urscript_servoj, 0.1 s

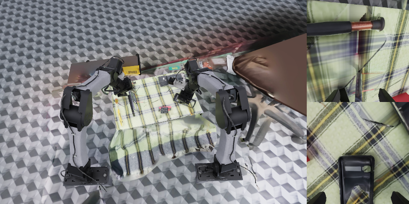R joints 13 116 83 -47 -11 -49, 397 -180 50, 12 23 -97, 89 -46 1, 86. L joints -16 127 96 -45 22 -35, 438 117 44, 11 -41 -91, 24 -87 42, 52. Camera -103 -17 950, 46 0 -89, -3 -100 -2
servoj([0.2320, 2.0197, 1.4508, -0.8149, -0.1836, -0.8559]) # right
rq_move(18) # right
servoj([-0.2878, 2.2088, 1.6787, -0.7859, 0.3807, -0.6115]) # left
rq_move(112) # left

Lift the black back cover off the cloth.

rq_move(17) # right
servoj([-0.2834, 2.2096, 1.6938, -0.8030, 0.3819, -0.6069]) # left
